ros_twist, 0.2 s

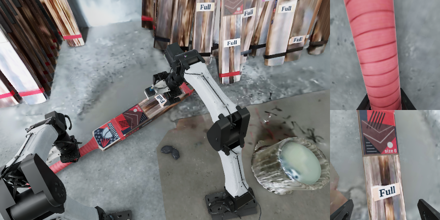R 450 -34 165, 7 48 -88, 91 33 26, 95. L 278 379 33, -18 14 -97, 94 32 -13, 37. Camera 65 10 783, 45 -7 -89, -16 -99 0

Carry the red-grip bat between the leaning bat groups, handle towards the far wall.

right_twist: {linear: {x: 0.000, y: 0.000, z: 0.000}, angular: {x: 0.00, y: 0.00, z: 0.00}}
right_gripper: {position: 0.095}
left_twist: {linear: {x: 0.010, y: 0.009, z: -0.003}, angular: {x: -0.07, y: 0.04, z: -0.15}}
left_gripper: {position: 0.000}
